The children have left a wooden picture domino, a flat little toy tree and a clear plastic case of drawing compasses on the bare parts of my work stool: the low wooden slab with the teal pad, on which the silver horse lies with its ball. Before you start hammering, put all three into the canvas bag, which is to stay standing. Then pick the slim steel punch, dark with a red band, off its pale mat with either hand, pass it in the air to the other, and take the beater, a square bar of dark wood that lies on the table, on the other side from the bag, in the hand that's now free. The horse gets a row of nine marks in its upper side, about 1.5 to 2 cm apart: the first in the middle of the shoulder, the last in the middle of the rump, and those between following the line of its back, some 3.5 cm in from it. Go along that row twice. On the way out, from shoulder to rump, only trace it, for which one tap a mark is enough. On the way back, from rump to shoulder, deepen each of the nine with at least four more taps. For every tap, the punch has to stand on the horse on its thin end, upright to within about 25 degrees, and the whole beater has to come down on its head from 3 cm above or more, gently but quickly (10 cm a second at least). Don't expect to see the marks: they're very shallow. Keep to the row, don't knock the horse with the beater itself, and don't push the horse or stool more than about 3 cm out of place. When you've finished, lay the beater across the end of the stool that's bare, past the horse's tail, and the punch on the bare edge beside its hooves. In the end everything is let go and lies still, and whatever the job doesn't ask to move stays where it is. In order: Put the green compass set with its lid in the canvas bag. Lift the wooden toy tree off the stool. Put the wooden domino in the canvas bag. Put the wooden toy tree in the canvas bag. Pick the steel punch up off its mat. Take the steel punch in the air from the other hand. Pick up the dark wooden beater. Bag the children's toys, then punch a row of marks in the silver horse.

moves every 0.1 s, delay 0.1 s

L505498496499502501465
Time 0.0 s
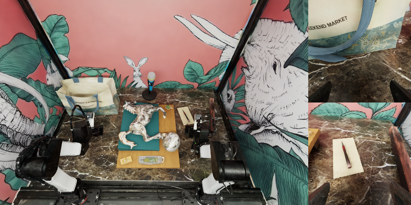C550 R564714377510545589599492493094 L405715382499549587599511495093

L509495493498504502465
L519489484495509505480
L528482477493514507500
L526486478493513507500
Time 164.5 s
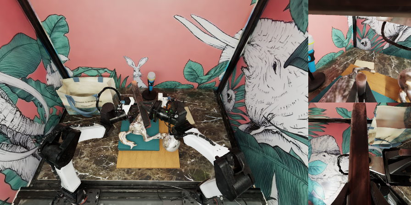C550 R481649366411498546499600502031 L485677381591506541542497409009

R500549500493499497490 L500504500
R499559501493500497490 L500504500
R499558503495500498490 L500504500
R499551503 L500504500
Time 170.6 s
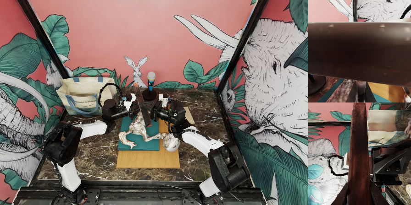C550 R482660371412503546501600496031 L486676385591507541541496409009

R502517497 L498510501
R502495497 L499507501
R502481497496501498490 L499507500
R502467497496501498490 L499507500
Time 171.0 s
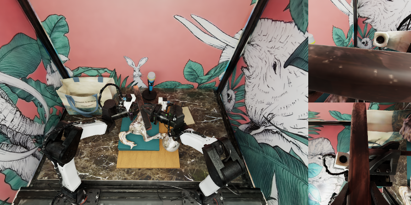C550 R482664371411500546500600498031 L486677386591508541541495409009

R503456496 L499507500
R503453496 L499507500
R503488496497500498490 L499507500
R503523496495500497490 L499507500
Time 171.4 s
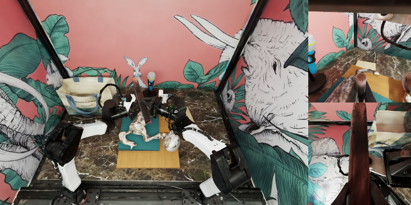C550 R482648372411498546498600501031 L486677386591507541541496409009

R502553497493500496490 L499506500
R501564497494500497490 L499506501
R501563499496500498490 L499507501
R501556498 L499506501
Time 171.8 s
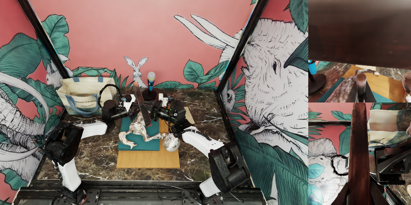C550 R482659371411502546501600497031 L486677385591506541541497409009

R502518497 L499506501
R502495497 L500506500
R502481497496500498490 L500506500
R502467497496500498490 L500506500
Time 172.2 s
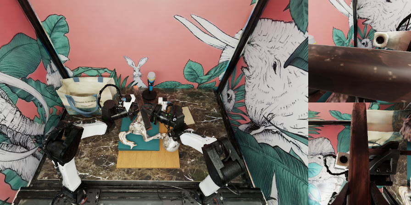C550 R482664371411500546500600499031 L486677386591506541541497409009

R503455496 L500506500
R503453495 L500506500
R503487495496501498490 L500506500
R503523496494501497490 L500506500
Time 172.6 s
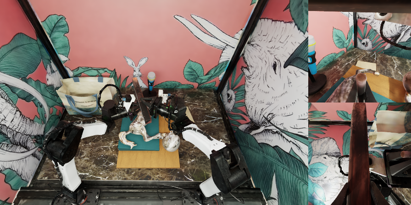C550 R482648372411497546498600502031 L486677386591506541541497409009

R502553497493500496490 L500505500
R502565498493500496490 L500505500
R501563499495500498490 L500505500
R501556499 L500505500
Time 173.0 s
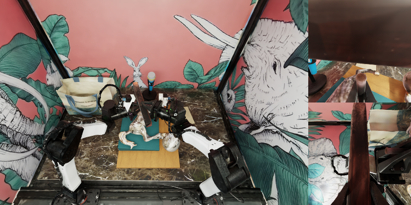C550 R482659371411502546501600497031 L486677386591506541541497409009

R502519498 L500504500
R502495497 L500504499
R502480497496501498490 L500504500
R502466497496500498490 L500504500
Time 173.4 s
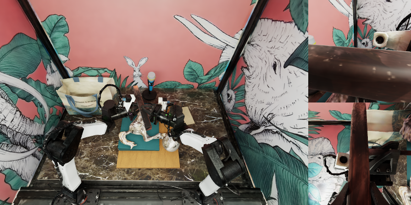C550 R482664371411500546500600499031 L486677386591506541541497409009

R503455496 L500504500
R503453496 L500504500
R503489495496500498490 L500504500
R503524496494501497490 L500504500
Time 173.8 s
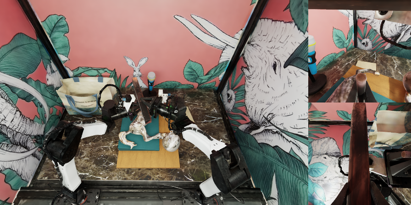C550 R482648372411497546498600502031 L486677386591506541541497409009

R502553496493501496490 L500504500
R502564497493500497490 L500503500
R501562499496500498490 L500503500
R501556499 L500503499
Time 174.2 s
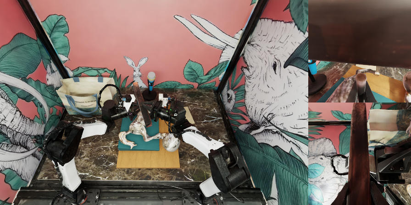C550 R482659371411502546501600497031 L486677386591506541541497409009

R502519498 L500503500
R502495497 L500503500
R502480497496501498490 L500503499
R503466497496501498490 L500503500
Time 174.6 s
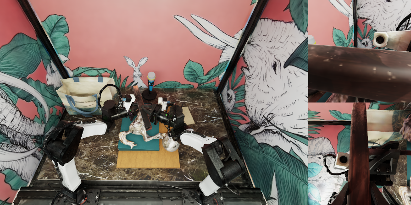C550 R482664371411500546500600499031 L486677386591506541541497409009

R503455496 L500503500
R503453496 L500503499
R503488496496500498490 L500503499
R503524497494500497490 L500503500
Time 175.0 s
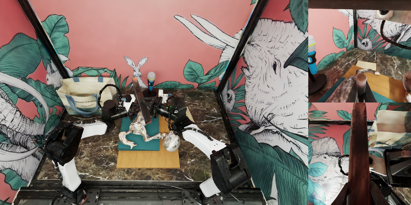C550 R482648371411497546498600502031 L486677386591506541541497409009

R502553497493500496490 L500503499
R502564498493500497490 L500503499
R501564499495501498490 L500503500
R501557499 L500503499
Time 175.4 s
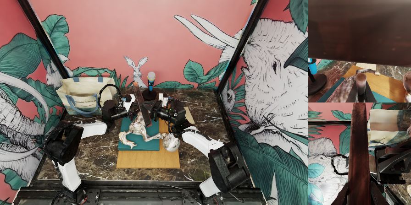C550 R482659371411502546501600497031 L486677386591506541541497409009

R502519498 L501503499
R502495498 L500503500
R502483498495500498490 L500503499
R502481498496500498490 L501503499
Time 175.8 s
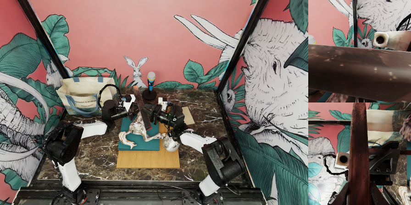C550 R482664371411500546500600499031 L486677386591506541541497409009

R503462496497500499490 L501488500500500499492
R503450495497501499490 L501473500502500498492
R503461496497501498490 L501474500
R503479495497501498490 L500475499503500498492
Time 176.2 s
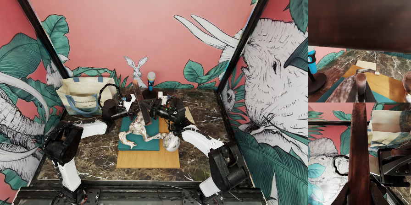C550 R482651372411499546499600500031 L486677386591508541541496409009

R504503496495501497490 L500474498505500497492
R502517498492501496490 L500474498506500497492
R502514498494501497490 L500474498506500497492
R502511498495500498490 L500474498506500497492
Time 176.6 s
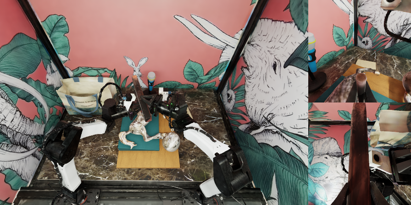C550 R482646371411500546499600500031 L486677386591509541542495409009

R502508498497501498490 L500474498506501497492
R502505498 L501475499507501496492
R501503498 L501475499508501496492
R502501499 L501475499508501496492
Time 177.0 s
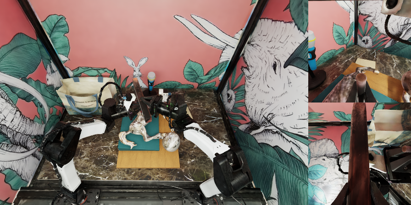C550 R482649371411503546501600496031 L485678386590511541542493410009

R501499499 L501476499508501496492
R501498499 L501476499508501496492
R500498500 L501478500508501496492
L501482500506500497492
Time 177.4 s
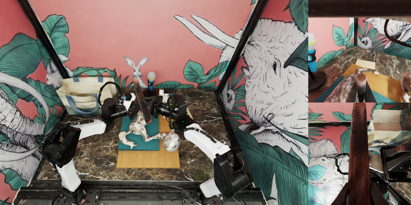C550 R483649371412503547501600495031 L486675386591509541541495409009

L501490500504500498492
L500497500
hold
L500503501
